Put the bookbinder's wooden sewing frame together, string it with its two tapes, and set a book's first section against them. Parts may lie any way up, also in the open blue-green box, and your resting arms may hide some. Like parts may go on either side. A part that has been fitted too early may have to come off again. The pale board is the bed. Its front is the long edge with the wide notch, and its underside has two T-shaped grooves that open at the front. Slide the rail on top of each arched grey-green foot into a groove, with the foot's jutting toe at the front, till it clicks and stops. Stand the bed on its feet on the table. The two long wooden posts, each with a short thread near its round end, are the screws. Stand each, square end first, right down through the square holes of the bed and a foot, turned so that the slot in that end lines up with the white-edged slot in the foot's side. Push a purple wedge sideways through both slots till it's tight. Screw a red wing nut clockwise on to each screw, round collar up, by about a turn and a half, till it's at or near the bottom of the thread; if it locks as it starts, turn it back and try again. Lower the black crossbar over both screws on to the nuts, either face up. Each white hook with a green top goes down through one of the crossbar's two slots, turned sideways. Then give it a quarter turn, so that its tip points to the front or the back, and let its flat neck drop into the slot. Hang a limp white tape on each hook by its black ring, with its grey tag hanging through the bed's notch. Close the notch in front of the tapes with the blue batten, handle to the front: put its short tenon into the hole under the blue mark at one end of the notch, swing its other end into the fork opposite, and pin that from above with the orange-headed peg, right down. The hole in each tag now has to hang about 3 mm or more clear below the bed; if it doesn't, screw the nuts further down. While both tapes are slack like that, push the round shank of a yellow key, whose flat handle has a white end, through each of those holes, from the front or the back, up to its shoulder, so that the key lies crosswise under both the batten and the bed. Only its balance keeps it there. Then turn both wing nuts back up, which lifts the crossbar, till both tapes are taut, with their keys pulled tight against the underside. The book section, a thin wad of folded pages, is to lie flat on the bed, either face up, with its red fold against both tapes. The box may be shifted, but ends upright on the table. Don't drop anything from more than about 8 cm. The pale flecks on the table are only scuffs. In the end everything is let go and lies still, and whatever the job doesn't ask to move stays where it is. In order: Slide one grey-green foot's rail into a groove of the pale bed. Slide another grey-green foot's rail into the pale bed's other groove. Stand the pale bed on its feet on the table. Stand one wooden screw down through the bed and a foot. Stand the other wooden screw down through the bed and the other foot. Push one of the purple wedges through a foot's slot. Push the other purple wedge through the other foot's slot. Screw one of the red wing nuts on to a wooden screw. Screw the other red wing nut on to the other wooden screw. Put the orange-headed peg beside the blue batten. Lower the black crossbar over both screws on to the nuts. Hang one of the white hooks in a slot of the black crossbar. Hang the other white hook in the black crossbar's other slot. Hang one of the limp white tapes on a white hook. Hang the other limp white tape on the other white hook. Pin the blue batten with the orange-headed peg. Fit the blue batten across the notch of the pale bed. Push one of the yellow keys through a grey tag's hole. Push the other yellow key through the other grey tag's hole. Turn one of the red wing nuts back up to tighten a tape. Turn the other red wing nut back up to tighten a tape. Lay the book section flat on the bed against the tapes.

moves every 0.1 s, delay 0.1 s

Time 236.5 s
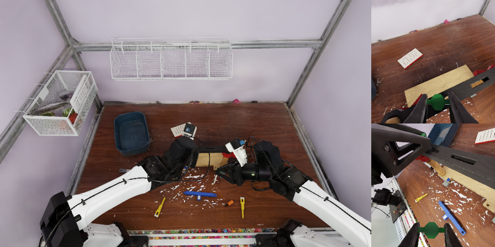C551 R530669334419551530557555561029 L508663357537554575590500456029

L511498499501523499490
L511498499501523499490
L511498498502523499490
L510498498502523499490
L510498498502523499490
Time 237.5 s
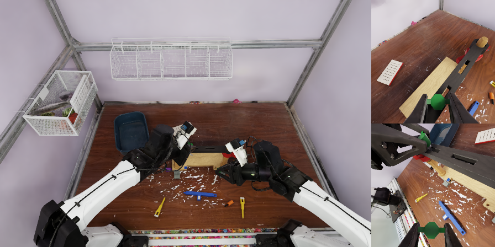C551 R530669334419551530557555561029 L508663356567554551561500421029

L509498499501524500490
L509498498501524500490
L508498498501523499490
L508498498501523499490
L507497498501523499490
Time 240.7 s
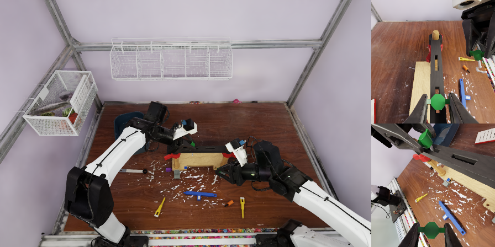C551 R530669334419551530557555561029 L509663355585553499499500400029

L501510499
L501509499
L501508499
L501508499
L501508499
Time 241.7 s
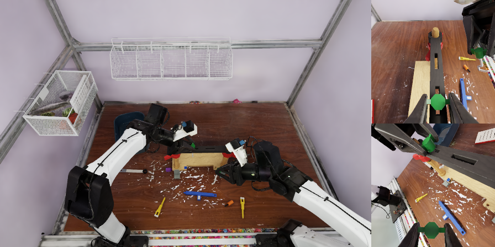C551 R530669334419551530557555561029 L510665355585552498498500400029

hold
hold
L500501500499499500514
L500501500499499500514
L499501500499500500511
hold
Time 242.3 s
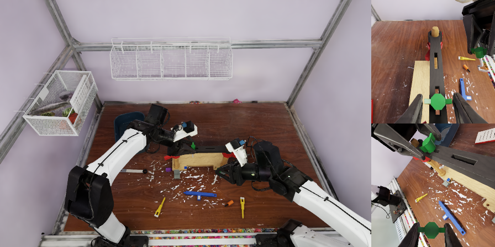C551 R530669334419551530557555561029 L510666355585552498498499400041

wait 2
R496484509500503497490 L496496501501500500500
R493469518500507494490 L492494503
R490447527500512490490 L490492503
R491438530500516487490 L490489503
R498446526498518485490 L490487502
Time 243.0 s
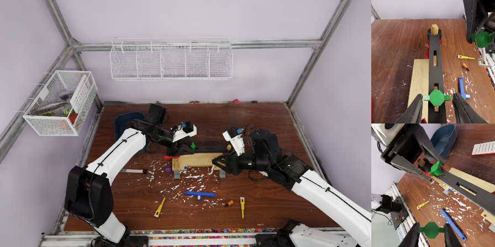C551 R525651342423552537563551559029 L508665355585553498499499400041

R505460521496520483490 L490486500
R512475514495521482490 L490483499501500498500
R515479510496521481490 L489479499
R517484512500524479490 L492464497499499496500
R517487516503528477490 L495450495497498495500
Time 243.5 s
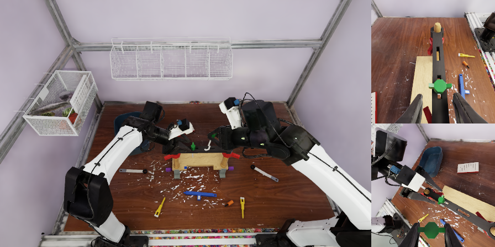C551 R522630349440560552579541545029 L504662356584554499501498400041

R515508521506530477490 L501445485492496493500
R514526524507531477490 L504449474486494491500
R515542521510530478490 L505464464479490489500
R513545518514529481490 L505472460475487486500
R512543515517526484490 L505488458473487485500
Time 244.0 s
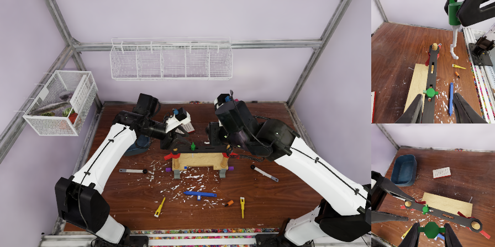C551 R522638354473567569596516522029 L505649349588548501510482402041

R509532515520524488490 L505496463473488484500
R508520515519520493490 L505512466474489484500
R507514514516516496490 L505524466474490483500
R507507511512512498490 L505529473480492485500
R506502508509508499490 L505526483487494486500
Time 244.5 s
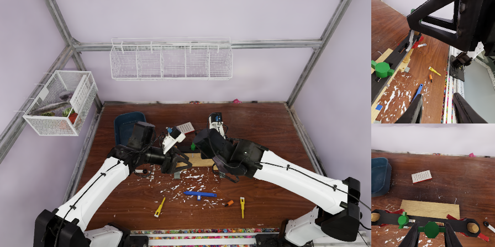C551 R524649356494557582600503506029 L505663332593536498520444420041

R504499505506506499490 L505512495495496488500
R504500503504504498490 L504504498500498490500
R504501502503504497490 L504492501504500492500
R504502502503503497490 L503487501506501493500
R503503501502503497490 L503486500506501495500
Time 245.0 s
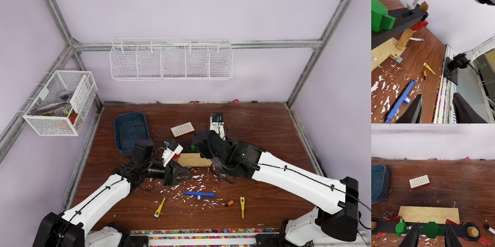C551 R524648357496554584600503502029 L506670330596529500520435426041

R503503501501502498490 L502489499505501496500
R502503500 L501491498504501497500
R502502500 L501492497504501497500
R501502500 L500493497504501498500
L500495498503501498500
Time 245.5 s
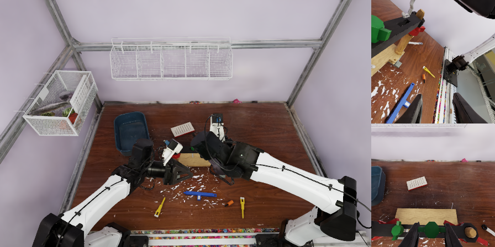C551 R525649358499552585600502500029 L506668330596527500518437424041

L500497499
hold
hold
hold
R500502499
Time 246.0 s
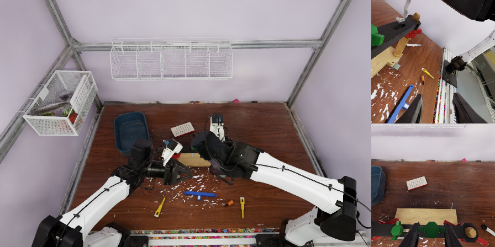C551 R525649358499553585600501500029 L506667330597526500516438423041

R500503499
R500504499
R499503499
hold
R498498499
R498497499
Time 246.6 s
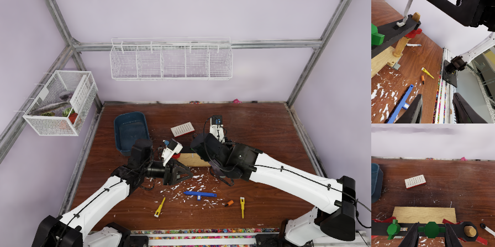C551 R525651357500553585600500500029 L506667330597526500516438423041

R498497499
R498497500
R499498500
R500498500
hold
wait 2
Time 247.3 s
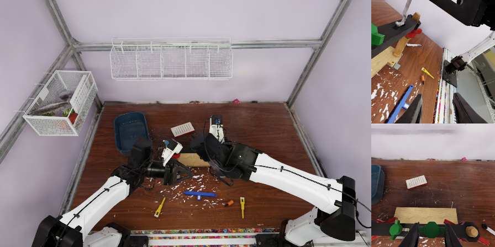C551 R525651358499553585600501500029 L506667330597526500516438423041

R500501499
R501503499
R501505499
R501505499
hold
R500498499
R500496499
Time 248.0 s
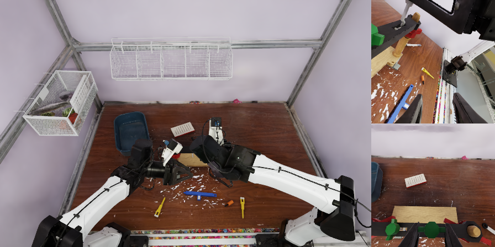C551 R525653357500553585600500500029 L506667330597526500516438423041

R501496499
R501496499
R501496499
R501497499
R501497499
R501497500
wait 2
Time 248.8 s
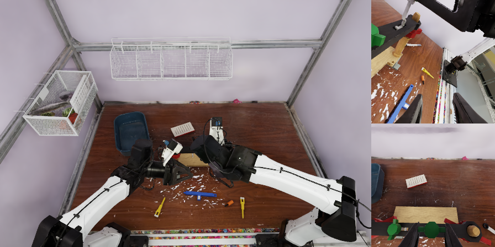C551 R525652357499553585600501501029 L506667330597526500516438423041

hold
R500503500
R500506500
R500507500
R500509500
R499509500
R500509500
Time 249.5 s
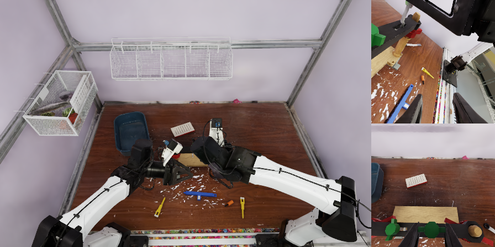C551 R525655357499553585600501501029 L506667330597526500517438423041

R500509500
R500509500
R500508500
R499509500
R499509500
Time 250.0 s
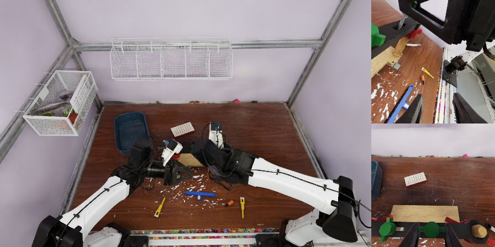C551 R525658357499553585600501501029 L506667330597526500517438423041

R500509500
R500509500
R500509500
R499508500
R499506500
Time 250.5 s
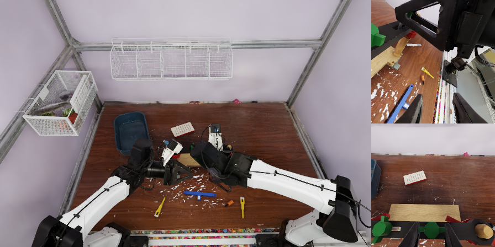C551 R525661357499553585600501501029 L506667330597526500517438423041

R499503500
R500502500
hold
R500502500
R500502500
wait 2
R501501501500495499490
R502500502500490500490
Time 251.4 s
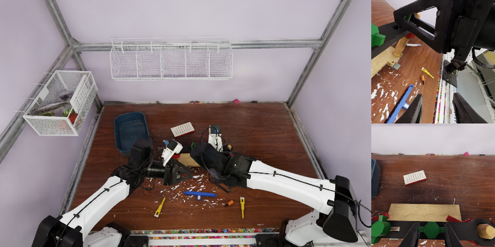C551 R525662357499553585600501501029 L506667330597526500516438423041

R501499502500485500490
R499498502499482499490
R495498502499480498490
R492499501500478498490
R492500501500478498490
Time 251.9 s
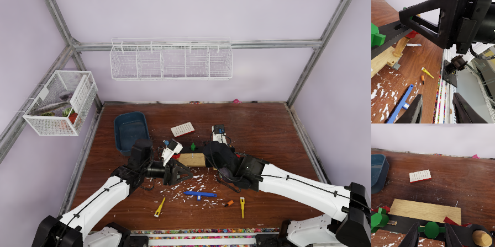C551 R527662357484553583598502518029 L506667330597526500516438423041

R492499501501477499490
R491498501501477499490
R490498500501477500490
R490498500501477500490
R490498499501477500490
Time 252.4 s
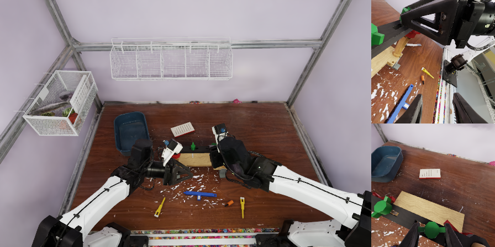C551 R527663358466553578592502539029 L506667330597526500516438423041

R490498498501476500490
R490497498502476500490
R490497498502476500490
R490497498502476500490
R490498498502476500490
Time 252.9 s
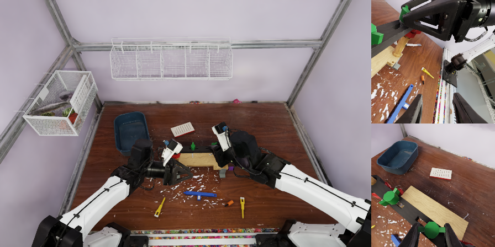C551 R527663358450554568581502559029 L506667330597526500516438423041

R491497497502476500490
R491497497502476501490
R491498497502476501490
R491498497502476501490
R491498497502476500490
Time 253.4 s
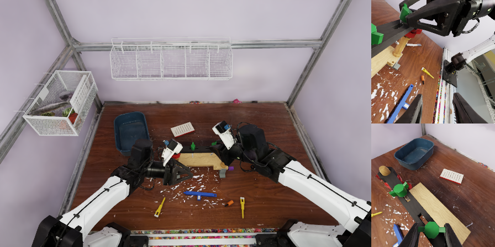C551 R527663358435553555566502575029 L506667330597526500516438423041

R491497498502476500490
R491497497501475500490
R492497497501475501490
R493497497501476501490
R494497497502476501490
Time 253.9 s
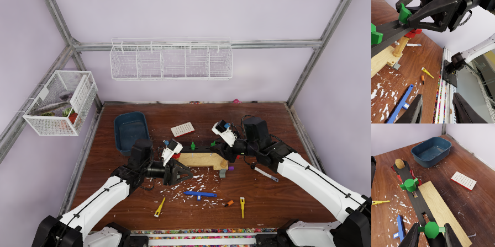C551 R526663357424553538546502589029 L506667330597526500516438423041

R494497496502476501490
R495497496501476502490
R496497496501477502490
R496497496501477502490
R497497496501477502490
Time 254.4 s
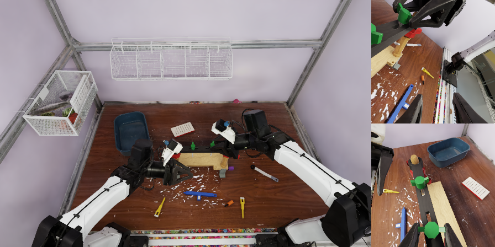C551 R525663357418554520525502597029 L506667330597526500516438423041

R497497496501477503490
R498497496500477503490
R499497495500482503490
R499497495500487504490
R500498495500492504490
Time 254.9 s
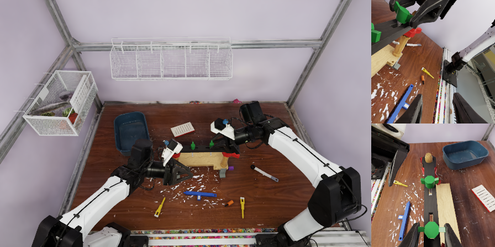C551 R525663357416554504505500600029 L506667330597526500516438423041

R499497498499495504490
R499497498498496504490
R499497498497496504490
R499497499497497503490
R498498499497498502490
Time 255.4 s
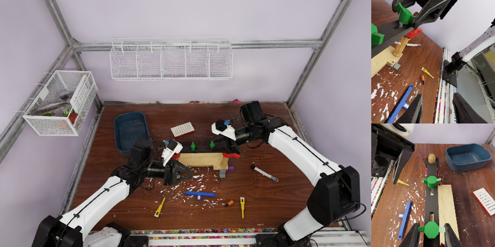C551 R525662357415553501501500600029 L506667330597526500517438423041

R498499498
R499499498
hold
hold
hold
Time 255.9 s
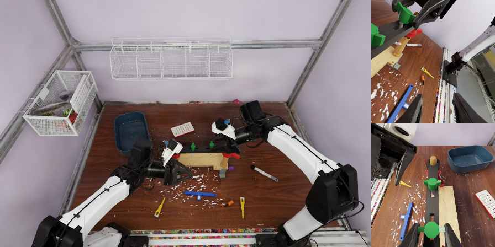C551 R525662357414551500500501600029 L506667330597526500517438423041

R498501499500499500490
R497502498
R497504498
R498506499
R498508499
R498510499
R499510498
R499509498
R499507499
R499507499
R499507499
R499507499
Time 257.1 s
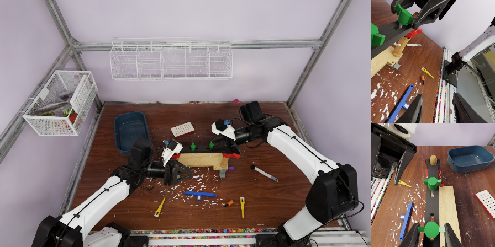C551 R524663356414551499500501600029 L506667330597526500517438423041

R499506499
R499504499
R499502499
hold
hold
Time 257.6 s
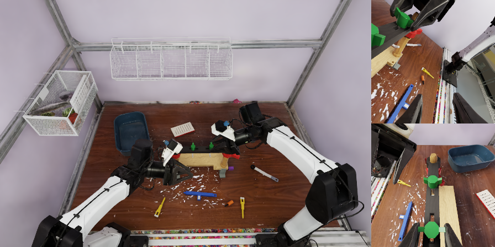C551 R524664356414551499500501600029 L506667330597526500517438423041

hold
hold
R500501499500500499514
R500501499500500500514
R500501500500500500511
hold
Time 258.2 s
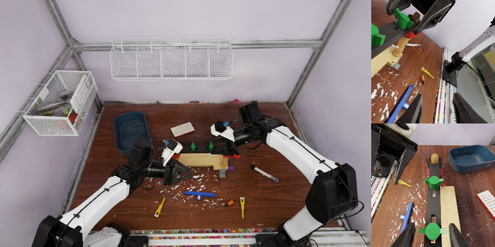C551 R524665356414551498499501600041 L506667330597526500517438423041

R501499502
R501499502
R505496503 L487502503502498503500
R509494505501502500500 L474504505504497505500
R511492504 L468502501505496506500
R512489503 L469497495505498506500
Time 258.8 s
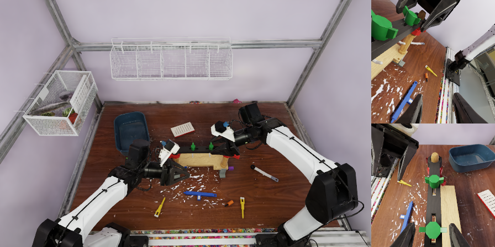C551 R525665356414552499500502600042 L500669332595530506523440423041

R512486502 L465496488507500509500
R511484500 L457498486508500512500
R513482499 L454506489509500516500
R514481497501499500500 L457514490509502519500
R523472492500501498500 L464521494509504522500
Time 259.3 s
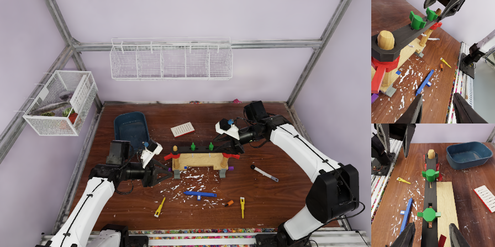C551 R530662357415553501502501600042 L484669331589543516537456418041

R530465487499502496500 L467526501509504524500
R536464479497504493500 L470528507509504525500
R538464471496504490500 L471528512509504526500
R540478469494506485500 L470527515509505526500
R543492471492508480500 L468526516508506526500
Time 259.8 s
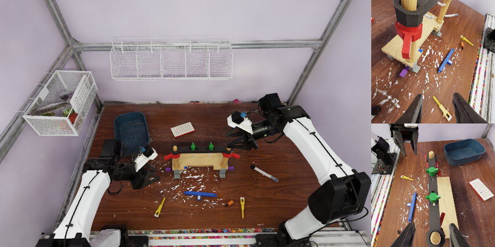C551 R541651354419558504507504600042 L473680334574565520543478413041

R546515480488511474500 L465525515507506527500
R547531488487513470500 L464524514506507527500
R548539494487514467500 L463523512504508527500
R549543498487515466500 L461522511503509527500
R552545499487516465500 L460520509501511527500
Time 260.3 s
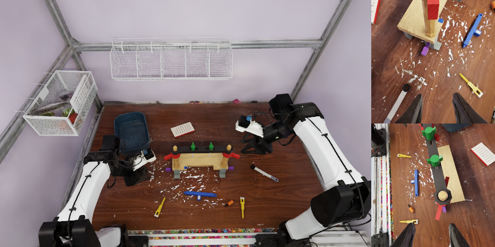C551 R555659351441581505524511597042 L460690340552583521539499408041

R555546499486516465500 L459518507500512526500
R558544499488516464500 L462517506498513525500
R559540499489516464500 L465517505496514525500
R554545503490515463500 L470517506494515525500
R549550510491514463500 L473517509494515524500
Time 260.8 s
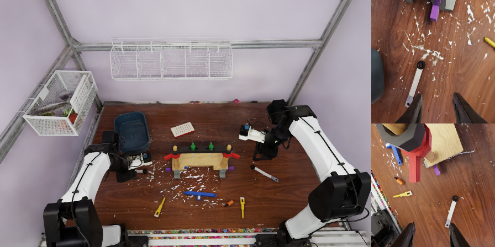C551 R572676352477597499544511589042 L447697344527595516524509403041

R537555519493512467500 L480518513493516524500
R525555525496509472500 L486519517493516523500
R513549526500506478500 L496520523492515522500
R506544525502505483500 L503521527492514521500
R504533520503504487500 L506517524494511517500
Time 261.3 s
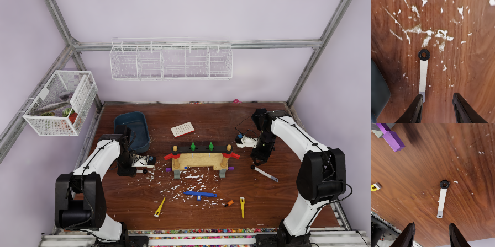C551 R579698359506599490555505583042 L445705352503600504500504400041

R503526516503503490500 L507514518495507513500
R505514509502503492500 L501507508497503508500
R505506504501502494500 L498503504498500505500
R506501501500501495500 L496501500498499503500
R506500499500501496500 L498501499497499503500
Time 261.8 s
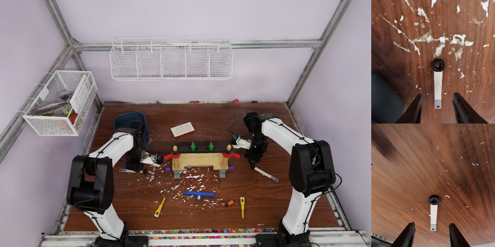C551 R579705363511599492558500582042 L447708357493600503492503400041

R506500498499500496500 L498501499497499502500
R505500498499500496500 L499501499497499502500
R505500498499500496500 L499501497497499501500
R503500497 L500501495497499501500
R502500497 L500500496
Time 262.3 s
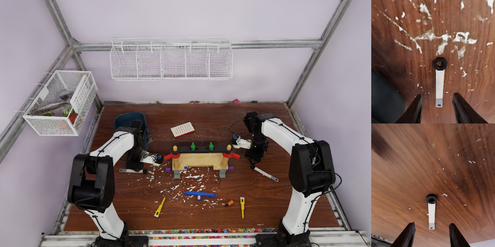C551 R580705363514599493558498582042 L446708357492600502493501400041

R501500497 L500500498
R501500497
R500500497
hold
hold
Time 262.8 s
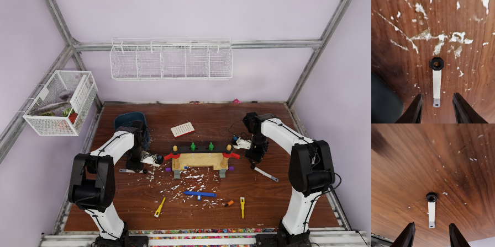C551 R580705363515599492558498582042 L446708357491600501493500400041

hold
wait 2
R502511500 L508508500
R504522499500501501500 L516516499
R505530499 L519522499
R504531504 L517525498
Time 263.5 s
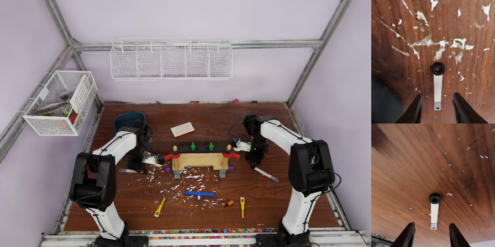C551 R581709360516598488558501582042 L450711357491600501492500400041

R502524509504501502500 L509522498
R502517512505501503500 L505519499
R502513511505501503500 L502516499
R502512510504500502500 L501516498
R500510508503500502500 L501512498
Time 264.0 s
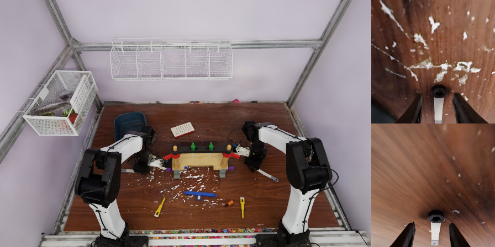C551 R581717360516598489558500581042 L453717357491600501493500400041

R500507507503500502500 L501509497
R500503506503500502500 L501506497
R500502506503500502500 L500506496
R500501506502500502500 L500506496
R500501505 L499505495
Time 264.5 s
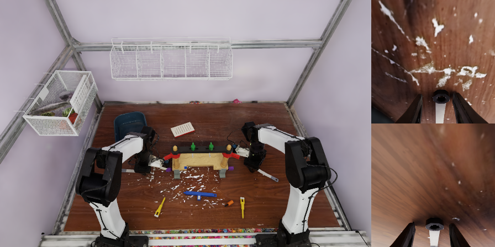C551 R581718361516598490558499581042 L453718357491600501493501400041

R501500504 L500504496
R500500503 L500502498
L500502499
L500502499
L500502499
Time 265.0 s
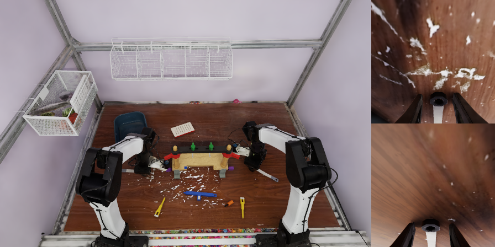C551 R582718362514599491559499581042 L453719356491600501493500400041

R500500500500500500467 L500502499500500499467
R500500500500500500467 L500502499500500499467
R500500500500500500483 L500502499500500499482
R500500500500500500490 L500501499499500499489
R500500500500500500490 L500502499499500499489
